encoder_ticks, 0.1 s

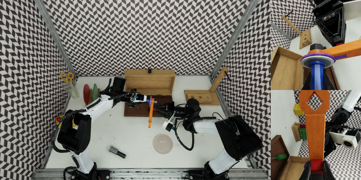R joints 19 94 33 63 -62 -90, 297 -44 202, 16 99 1, -3 -1 100, 19. L joints -22 101 72 -14 56 70, 354 10 203, 6 -92 -38, -85 15 -50, 19. Camera -119 57 879, 63 1 -77, 0 -100 -2
2261,3122,2427,2769,1341,1020,19,1794,3194,2872,1894,2683,2845,19

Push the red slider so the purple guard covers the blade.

2257,3125,2433,2763,1343,1019,0,1794,3194,2872,1894,2683,2844,0
